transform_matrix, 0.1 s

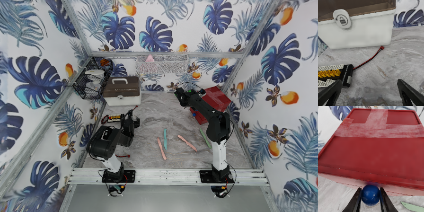R 445 -236 198, 44 -72 -54, -86 -51 -2, 28. L 391 279 78, 94 16 -31, 11 -98 -15, 93. Camera -127 56 862, 63 0 -77, 0 -100 0
right matrix: 0.262 -0.861 0.436 0.445 -0.471 -0.508 -0.721 -0.236 0.842 -0.017 -0.539 0.198; gripper: 0.028
left matrix: 0.332 0.114 0.937 0.391 -0.104 -0.982 0.157 0.279 0.938 -0.150 -0.314 0.078; gripper: 0.093

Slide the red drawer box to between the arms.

right matrix: 0.358 -0.772 0.526 0.426 -0.401 -0.636 -0.659 -0.247 0.843 0.025 -0.537 0.197; gripper: 0.000
left matrix: 0.331 0.115 0.937 0.391 -0.104 -0.982 0.157 0.279 0.938 -0.149 -0.313 0.078
